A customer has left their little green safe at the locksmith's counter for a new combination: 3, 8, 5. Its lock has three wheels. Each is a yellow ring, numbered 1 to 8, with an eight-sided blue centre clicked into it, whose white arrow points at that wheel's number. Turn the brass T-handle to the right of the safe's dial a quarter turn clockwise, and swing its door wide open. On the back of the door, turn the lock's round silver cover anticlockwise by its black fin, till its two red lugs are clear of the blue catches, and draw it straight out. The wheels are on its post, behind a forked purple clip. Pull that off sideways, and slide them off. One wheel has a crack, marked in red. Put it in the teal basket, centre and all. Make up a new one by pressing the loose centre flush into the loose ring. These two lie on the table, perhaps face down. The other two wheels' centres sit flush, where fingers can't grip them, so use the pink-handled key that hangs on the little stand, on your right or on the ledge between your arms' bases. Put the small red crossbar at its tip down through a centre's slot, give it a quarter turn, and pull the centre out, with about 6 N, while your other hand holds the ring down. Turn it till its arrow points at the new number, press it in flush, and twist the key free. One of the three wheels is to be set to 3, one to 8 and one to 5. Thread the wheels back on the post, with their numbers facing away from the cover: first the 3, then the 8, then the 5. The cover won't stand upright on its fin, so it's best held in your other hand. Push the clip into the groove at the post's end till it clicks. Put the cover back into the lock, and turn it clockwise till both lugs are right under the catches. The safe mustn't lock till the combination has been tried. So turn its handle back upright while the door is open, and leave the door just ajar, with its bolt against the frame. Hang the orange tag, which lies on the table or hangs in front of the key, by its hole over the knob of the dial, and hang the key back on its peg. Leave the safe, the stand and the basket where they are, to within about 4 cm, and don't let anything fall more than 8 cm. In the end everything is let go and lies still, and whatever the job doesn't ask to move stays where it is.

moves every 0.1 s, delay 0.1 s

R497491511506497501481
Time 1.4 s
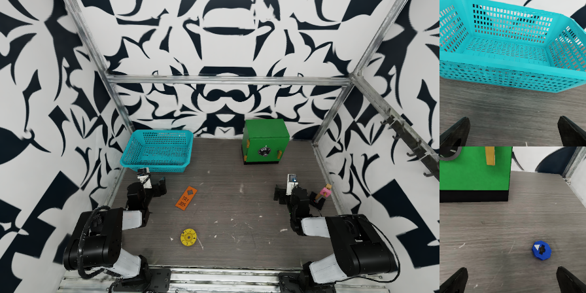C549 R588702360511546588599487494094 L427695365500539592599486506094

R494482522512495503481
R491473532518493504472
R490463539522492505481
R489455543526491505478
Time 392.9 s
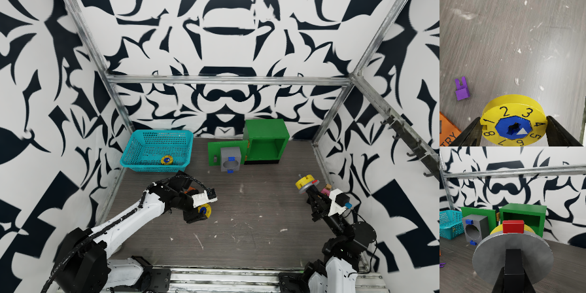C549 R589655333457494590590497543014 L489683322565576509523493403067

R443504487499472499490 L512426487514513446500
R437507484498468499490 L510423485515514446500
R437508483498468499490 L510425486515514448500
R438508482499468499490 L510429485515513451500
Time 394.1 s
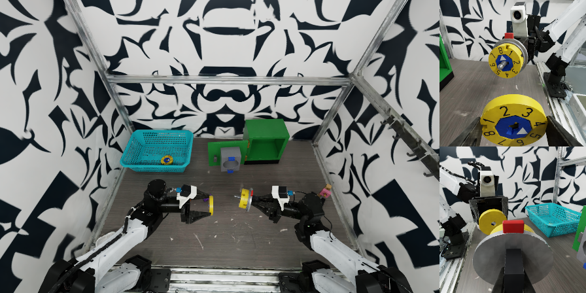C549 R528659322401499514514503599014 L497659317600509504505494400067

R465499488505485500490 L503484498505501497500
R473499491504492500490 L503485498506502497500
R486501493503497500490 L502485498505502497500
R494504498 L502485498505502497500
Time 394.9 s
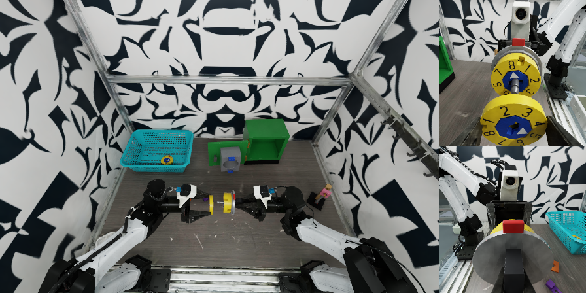C549 R517657319400497501501499600014 L497658317600509505505494400067

R500506499 L503485497506502497500
R500505499 L503485497506502497500
R500505499 L502485498506502497500
R500506499 L502485498506502497500
R500506499 L503485497506502497500
R500505499 L503485497506502497500
R500505498 L502485498506502497500
R500505499 L502485498505502497500
R500505499 L502486497505502497500
R500505499 L503486497505502497500
R500505498 L503486497506502497500
R500505498 L502486498506502497500
R500505498 L502486497505502497500
R500505498 L502486497505502497500
R500505499 L502486497505502497500
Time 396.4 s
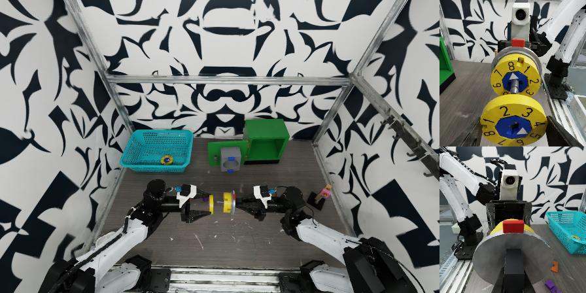C549 R517658319400497501501498600014 L497658317600508505505495400067

R500505499 L502486497505502497500
R500505498 L502486497505502497500
R500504498 L502486497505502497500
R500504498 L502487497505502498500
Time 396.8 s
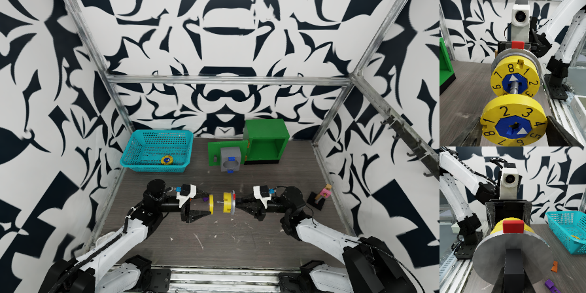C549 R517658319400498501501498600014 L497657317600508505505496400067

R500504498 L502489497504502498500
R500504498 L502491497503502499500
R500504498 L501491498503501499500
R500504498 L501492498503501499500
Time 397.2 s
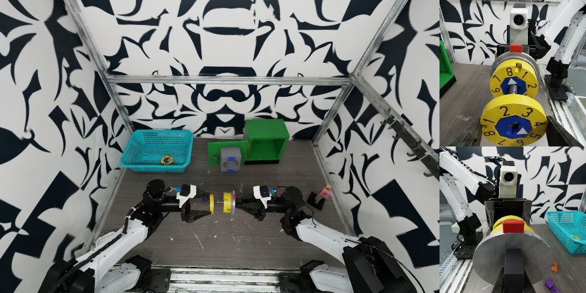C549 R517658319400498501501498600014 L497657317600507504505497400067

R501503498 L501492499503501499500
R501503498 L501492499503501499500
R501503498 L501493499
R501503498 L502492500
R501502498 L503491501
R501503498 L504491503
R501503498 L505490504502500500500
R500502498 L504492504
R501502498 L503494503
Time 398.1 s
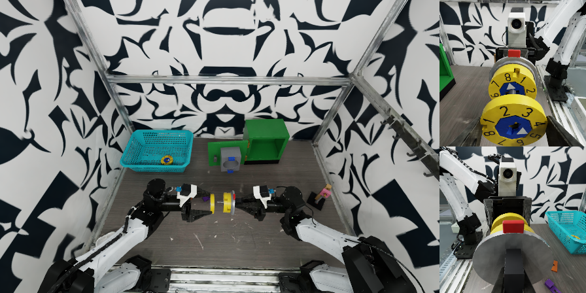C549 R517658319400498501501498600014 L498655317600506503504499400067

R501503498 L501497503
R501502498 L501498503
R501503498 L501498503
R501502498 L501498503
R501502498 L501498503
R500503498 L501498503
R500503498 L501498503
R501503498 L501499502
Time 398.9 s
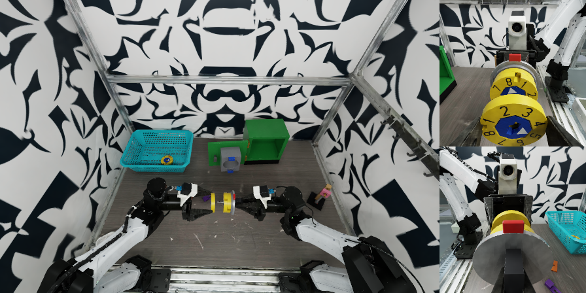C549 R517658320400498501501498600014 L498654318600506504504499400067

R501502498
R501502498
R501502498
R501502498
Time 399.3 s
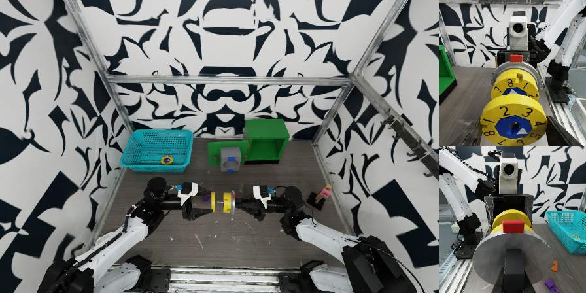C549 R517658319400498501501498600014 L499654318600507504504498400067

R501502498
R500502498
R500501498
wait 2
L502501499500501500500
L504501499
L506501499499502500500
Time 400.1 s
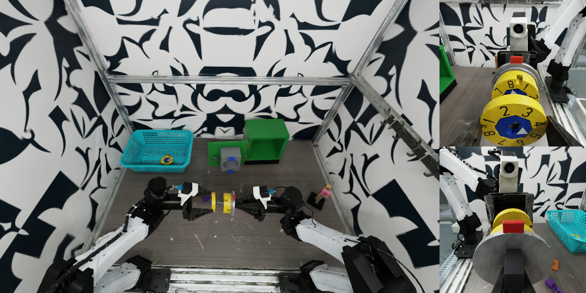C549 R517659319400498501501499600014 L499654318600507504504498400067

L506500499
L504499500
L501498500
L500498501
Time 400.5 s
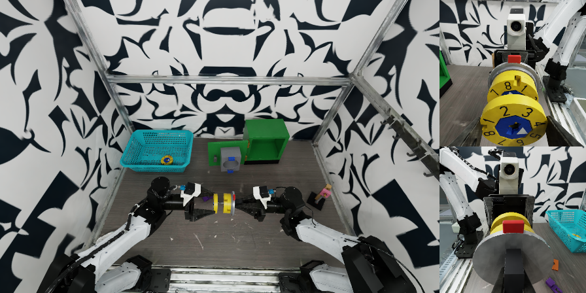C549 R517659319400498501501499600014 L501655317600508502502497400067

L500498501
L500498501
L500498501
L500498501
L500498500
hold
